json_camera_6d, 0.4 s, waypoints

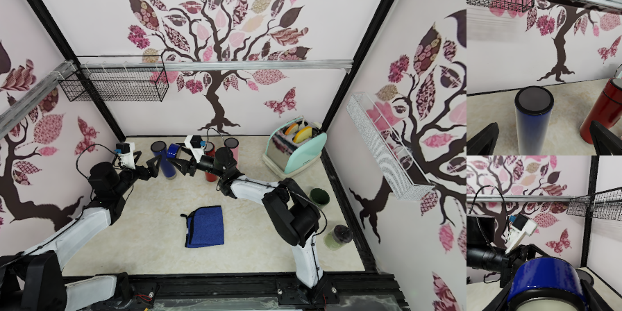R -203 -8 663, -95 -31 -2, 23 -74 63, 63. L -323 2 727, 31 -64 70, 95 16 -28, 90. Camera 798, 0 -64 -77
{"right": {"position": [-0.203, -0.008, 0.663], "rotation": [0.214, -0.590, -0.779, 0.231, -0.744, 0.627], "gripper": 0.063}, "left": {"position": [-0.323, 0.002, 0.727], "rotation": [-0.067, -0.751, -0.657, 0.947, 0.159, -0.278], "gripper": 0.090}}

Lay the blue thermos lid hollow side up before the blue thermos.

{"right": {"position": [-0.203, -0.006, 0.667], "rotation": [0.237, -0.585, -0.775, 0.261, -0.730, 0.631], "gripper": 0.022}, "left": {"position": [-0.279, 0.060, 0.633], "rotation": [-0.541, -0.823, -0.172, 0.597, -0.232, -0.768], "gripper": 0.091}}
